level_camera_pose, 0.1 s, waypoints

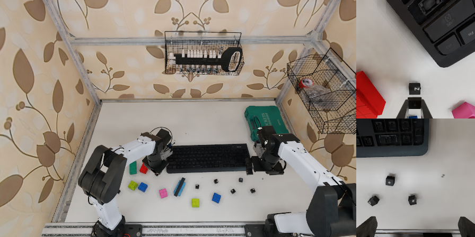R 341 801 342, 0 100 -1, 100 0 0, 94. L -112 867 381, -2 100 -3, 80 -1 -59, 14. Camera 905, -1 78 63, 100 1 0
R585700335500600499600500500094 L472717345498600497580499441014

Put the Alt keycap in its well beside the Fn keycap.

R585700335500600499600500499094 L472712345499600498580500440000
